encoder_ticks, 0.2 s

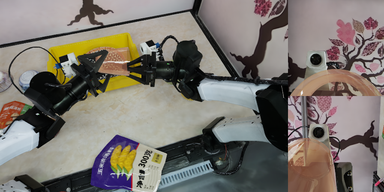R joints 21 69 25 45 -52 91, 254 -68 237, 30 95 0, 0 0 -100, 27. L joints -45 73 35 39 12 -92, 269 -10 271, 55 -84 2, 1 3 100, 71. Camera -112 -12 711, 48 -15 -87, -29 -96 0
2290,2833,2333,2560,1462,3078,27,1535,2880,2452,2490,2189,997,71

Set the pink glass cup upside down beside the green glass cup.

2265,2812,2319,2544,1440,3082,28,1536,2880,2451,2493,2191,997,31
